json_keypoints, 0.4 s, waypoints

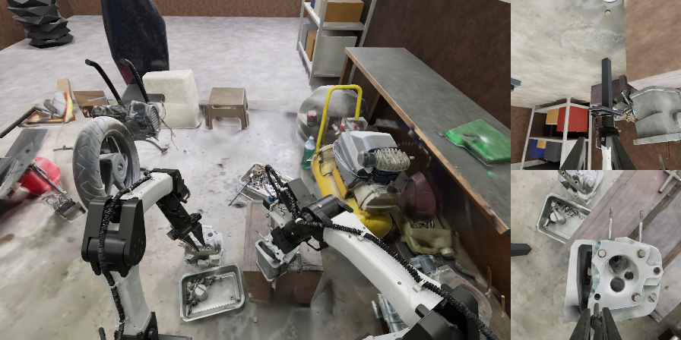R 257 -64 493, 20 32 -92, 68 -72 -10, 10. L 257 180 424, -40 -55 -73, 82 -58 -1, 21. Camera -84 -14 1118, 70 5 -71, 8 -100 1
{"right": {"points": [233.1, -102.6, 603.5, 247.2, -53.0, 494.1, 267.8, -74.9, 491.0]}, "left": {"points": [305.5, 245.4, 511.7, 274.2, 167.8, 423.2, 240.7, 191.6, 423.8]}}

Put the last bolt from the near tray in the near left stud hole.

{"right": {"points": [232.3, -102.4, 595.2, 248.4, -54.3, 485.7, 265.7, -72.8, 483.1]}, "left": {"points": [305.3, 245.4, 511.5, 274.1, 167.7, 423.1, 240.4, 191.7, 423.7]}}
